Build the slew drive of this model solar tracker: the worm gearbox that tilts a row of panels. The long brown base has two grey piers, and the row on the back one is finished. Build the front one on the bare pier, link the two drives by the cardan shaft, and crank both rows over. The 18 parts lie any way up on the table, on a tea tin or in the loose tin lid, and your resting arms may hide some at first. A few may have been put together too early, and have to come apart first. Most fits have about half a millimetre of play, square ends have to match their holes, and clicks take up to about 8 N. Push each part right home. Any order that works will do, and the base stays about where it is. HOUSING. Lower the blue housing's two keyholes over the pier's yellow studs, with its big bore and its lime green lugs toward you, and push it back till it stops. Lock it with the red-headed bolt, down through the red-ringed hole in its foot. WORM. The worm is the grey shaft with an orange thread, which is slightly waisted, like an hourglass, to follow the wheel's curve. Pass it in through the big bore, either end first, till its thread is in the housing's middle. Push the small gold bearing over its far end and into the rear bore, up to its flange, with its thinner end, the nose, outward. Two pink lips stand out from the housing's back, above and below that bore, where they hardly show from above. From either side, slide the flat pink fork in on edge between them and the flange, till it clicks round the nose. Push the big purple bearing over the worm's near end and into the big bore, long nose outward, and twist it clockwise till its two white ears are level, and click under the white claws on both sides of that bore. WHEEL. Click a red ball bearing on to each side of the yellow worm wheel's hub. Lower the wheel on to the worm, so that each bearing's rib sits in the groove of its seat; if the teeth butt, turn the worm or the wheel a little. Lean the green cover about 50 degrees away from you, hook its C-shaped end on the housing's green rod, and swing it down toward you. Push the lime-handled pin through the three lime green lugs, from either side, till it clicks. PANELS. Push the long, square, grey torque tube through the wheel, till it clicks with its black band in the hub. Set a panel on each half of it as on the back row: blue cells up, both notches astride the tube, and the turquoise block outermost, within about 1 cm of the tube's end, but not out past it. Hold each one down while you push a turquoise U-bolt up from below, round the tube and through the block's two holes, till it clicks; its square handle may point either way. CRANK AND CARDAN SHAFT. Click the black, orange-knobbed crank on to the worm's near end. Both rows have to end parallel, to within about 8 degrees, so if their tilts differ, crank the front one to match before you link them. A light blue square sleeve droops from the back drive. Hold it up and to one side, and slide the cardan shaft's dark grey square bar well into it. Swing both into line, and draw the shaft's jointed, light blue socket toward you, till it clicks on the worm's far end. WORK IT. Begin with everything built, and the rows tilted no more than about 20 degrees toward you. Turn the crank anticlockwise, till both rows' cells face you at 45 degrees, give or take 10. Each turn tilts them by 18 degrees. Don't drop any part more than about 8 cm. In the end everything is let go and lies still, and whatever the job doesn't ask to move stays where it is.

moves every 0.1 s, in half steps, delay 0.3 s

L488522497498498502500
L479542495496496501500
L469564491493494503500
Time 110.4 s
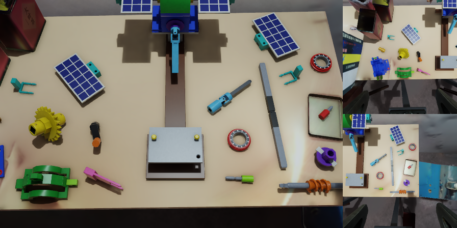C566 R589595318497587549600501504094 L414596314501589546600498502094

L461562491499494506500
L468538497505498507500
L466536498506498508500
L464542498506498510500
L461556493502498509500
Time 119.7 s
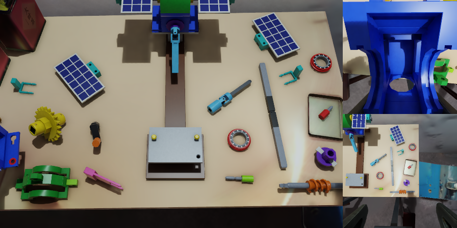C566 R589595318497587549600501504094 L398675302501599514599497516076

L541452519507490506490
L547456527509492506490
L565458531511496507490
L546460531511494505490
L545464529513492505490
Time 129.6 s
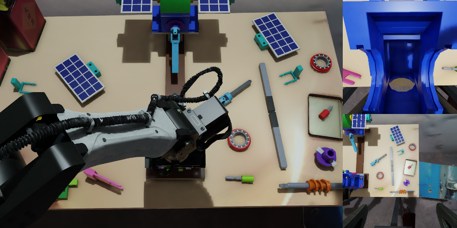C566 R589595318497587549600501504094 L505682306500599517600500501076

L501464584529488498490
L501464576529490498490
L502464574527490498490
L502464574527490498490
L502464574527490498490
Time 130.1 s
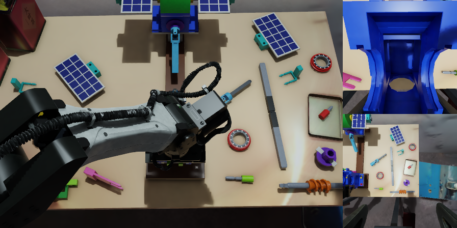C566 R589595318497587549600501504094 L505682309500598518600500501076

L503470558521492499490
L504476546517494498490
L504480536513494499490
L504484530509496498490
L503486523506496499490
L504486517504498499490
L503488513502498498490
L503492507500498498490
L504494501498498500490
L504494501
L504494501
L504494501
L504494501
L504494501
L502494500
L502494500
L502494498
L502494498
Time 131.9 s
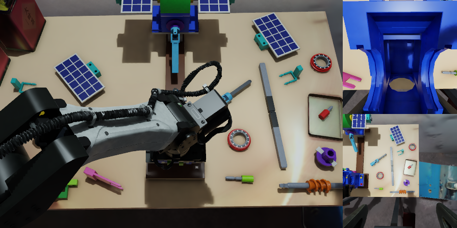C566 R589595318497587549600501504094 L505682309499598518600500501076

L502494498
L502496500
L502496500
L502496498
L502496498
L502496500
L502496500
R500500500500500500460 L502496498500502498519
R500500500500500500460 L502496498500502498519
R503522507500506500472 L500496498500502498518
R505546513498512500491 L492504490
R508570520498520498495 L489502485
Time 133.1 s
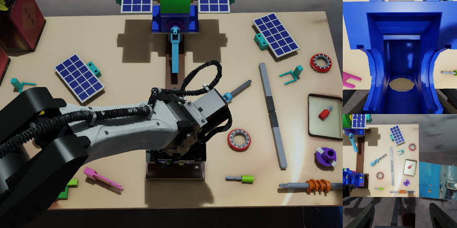C566 R589595318497587549600501504065 L506681310500598518600500502085

R510574527503524495500 L489496485
R515548526508522492500 L489496485
R518544529512526491500 L487496483495500503500
R520548531514528491500 L487496483495500505500
R518562529512528491500 L488496481493502505500
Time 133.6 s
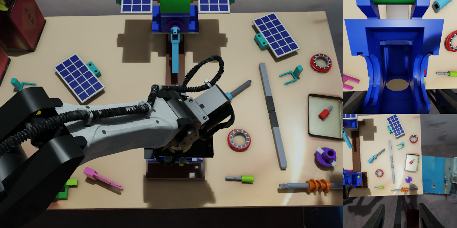C566 R588609319498591542600503497047 L507679311502598520600498502093

R518566531512530491500 L486492480493502505500
R519564533514530491500 L488488481495502505500
R519562533515530489500 L488486479495502505500
R521564533517532489500 L490488479493502505500
R521566535517532489500 L490488479493502505500
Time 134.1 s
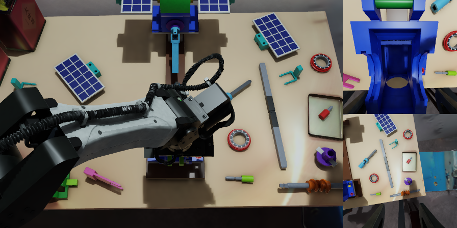C566 R589624322506591541599500484047 L507678311502598520600497502093

R521570535515532489500 L490488479495502505500
R522574538515532489500 L492484480495502503500
R522578538515532489500 L494482482495502503500
R520578537515532489500 L492482482495502503500
R520576537517532489500 L492482482493502505500
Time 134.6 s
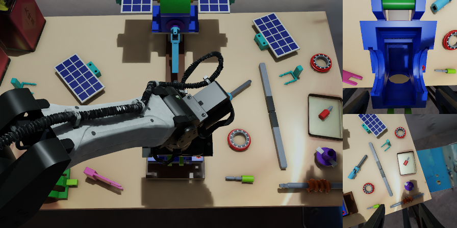C566 R590640325515590542595498470047 L506675310502598520600498502093

R520576537519532490500 L492480482493502505500
R521576533519532490500 L492480482493502503500
R522576532519532488500 L487476483493504503500
R520574531521532488500 L481472483493504503500
R520572529521532488500 L479472485491506502500
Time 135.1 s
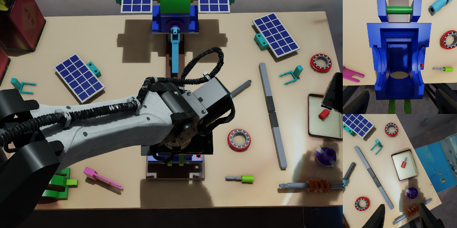C566 R592659329524588541589496455047 L506672310502598520600498502093

R520574527523532489500 L472470488489508502500
R522574528523532487500 L468470487489510504500
R521572525525532487500 L469470485487510503500
R524570528525530487500 L465466482485512501500
R526568529525528487500 L461462481485514501500
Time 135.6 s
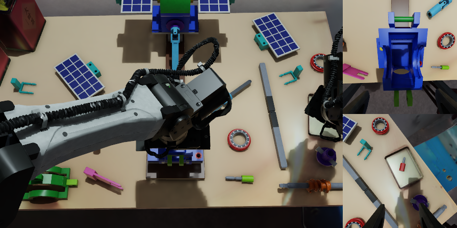C566 R593677331533585540581496442047 L504666311503598521600497502093

R526560529523526489500 L463464481486516499500
R530552529521522490500 L451460481484518498500
R535544537521518490500 L441460480482522498500
R534530540519514490500 L441470478482520498500
R529512533516510491500 L433476477482524498500
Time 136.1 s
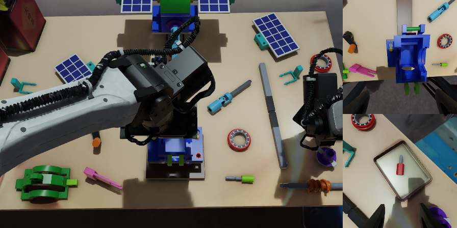C566 R595695333541582540573497432047 L497657313505598520600495498093

R528496523512510491500 L427484471482528496500
R526492514508510492500 L421488470480530496500
R523494509504508491500 L418486473483530494500
R521496505504508491500 L423486476488534491500
R522498501502508490500 L426490473488536489500
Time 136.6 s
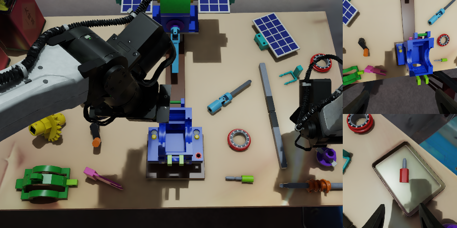C566 R596701338542579544571502430047 L485646317511598519599491491093

R518500500502508492500 L426492473490538490500
R513500499501506496500 L430490476492538488500
R506498499 L433490477495538487500
L435494477497538485500
L437498478502540484500
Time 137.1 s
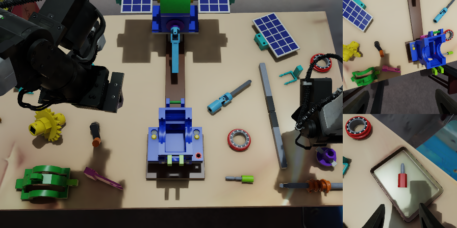C566 R598701338546577544569501428047 L467638320517597519597486480093

L439500478504540484500
L441510480507540485500
L451518483509540486500
L463524483509538486500
L482522490509534486500
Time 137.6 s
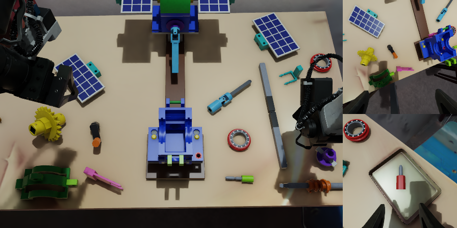C566 R599701338547576544568501427047 L448633322524594524593484468093

L493520494511530486500
L498518498511526486500
L500518498511522486500
L504516499509520488500
L509516498509518488500
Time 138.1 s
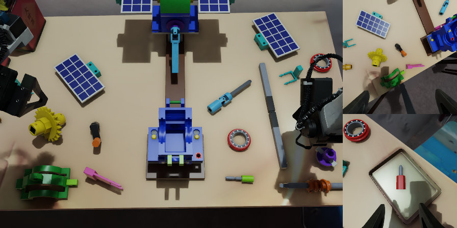C566 R599701338547576544568501427047 L436635321529592526588485456093

L509516498507516487500
L509516496507514487500
L507516497507514487500
L513514497505514487500
L519512496503512486500
